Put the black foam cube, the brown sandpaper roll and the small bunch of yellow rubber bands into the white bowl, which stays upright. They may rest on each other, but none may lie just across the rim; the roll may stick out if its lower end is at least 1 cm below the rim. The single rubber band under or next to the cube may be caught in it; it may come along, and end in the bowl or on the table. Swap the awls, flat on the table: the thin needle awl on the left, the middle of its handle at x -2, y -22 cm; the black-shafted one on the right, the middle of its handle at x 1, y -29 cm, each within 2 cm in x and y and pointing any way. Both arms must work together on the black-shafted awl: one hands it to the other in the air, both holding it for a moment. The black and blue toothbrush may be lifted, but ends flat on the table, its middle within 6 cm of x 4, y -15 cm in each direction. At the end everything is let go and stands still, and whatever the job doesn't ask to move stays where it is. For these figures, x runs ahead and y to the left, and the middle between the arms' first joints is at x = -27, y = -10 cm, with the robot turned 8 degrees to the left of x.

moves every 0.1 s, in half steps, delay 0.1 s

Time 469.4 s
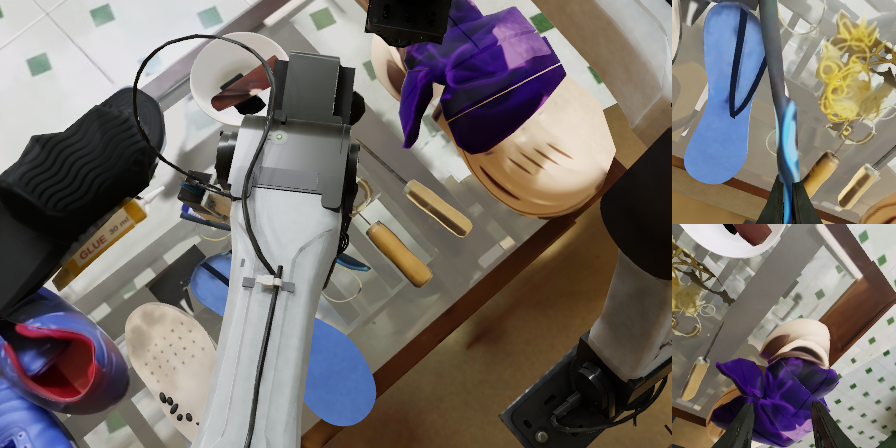C575 R518646341493599515521487597044 L495667289500600502530499595007

R581448504489564543500 L521642513488490508494
R542470494491538529500 L506614487488494508494
R516486487493520518500 L498596477486496507494
R503494484495508509500 L500566479488498508494
R505494485498506506500 L500550482489498507494
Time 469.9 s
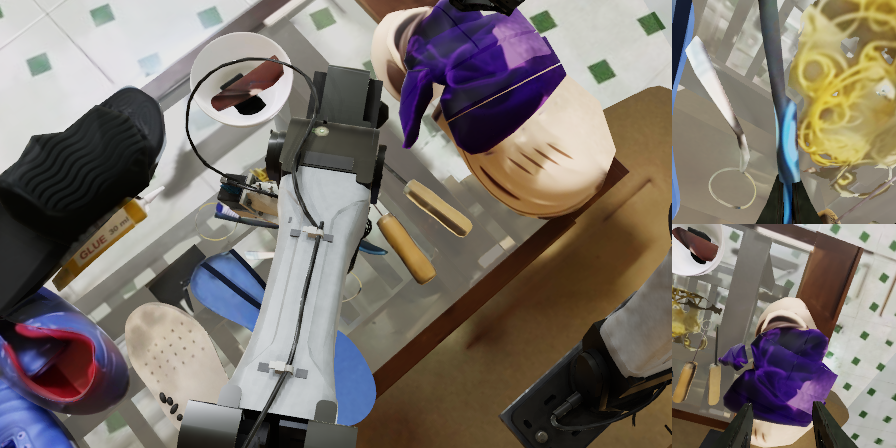C575 R530638344476596515553499585044 L499684295499600501526499597007

R509494487 L494528482492500506494
R509494487 L489510485496502505494
R510492488 L489512485496502505494
R511492491 L493510486496502505494
R511490491 L496508489496502505494
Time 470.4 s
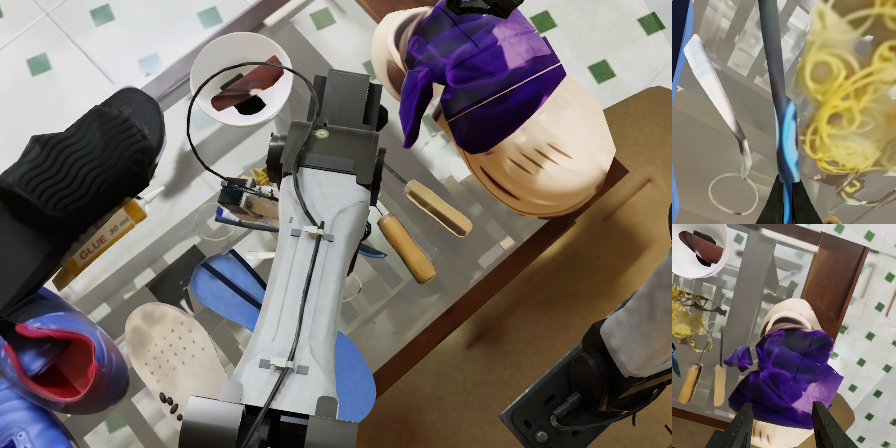C575 R530639344475596514553501585044 L499685295499600500526500597007

R511490491 L496508489
R511492491 L495508490
R511492491 L495508490
R511492491 L496508489
R511490491 L496508489
R511490491 L496508489
R510490495 L496508489
R510494495 L496508489
R510496495 L496508489
